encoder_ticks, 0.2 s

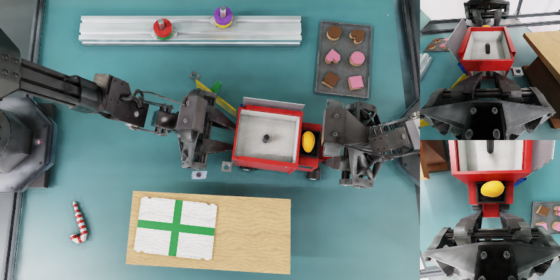R joints 9 -19 64 -14 21 28, -16 -212 49, 5 41 -91, 99 -13 0, 40. L joints 7 23 39 21 -39 -9, 9 -29 51, -12 -90 -41, -99 13 -1, 28. Camera -167 -9 796, 23 4 -97, 1 -100 -4
2148,1835,2779,1889,2292,2363,40,2122,2311,2491,2288,1601,1940,28

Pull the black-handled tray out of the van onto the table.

2148,1835,2779,1889,2292,2363,24,2120,2314,2483,2284,1603,1935,28
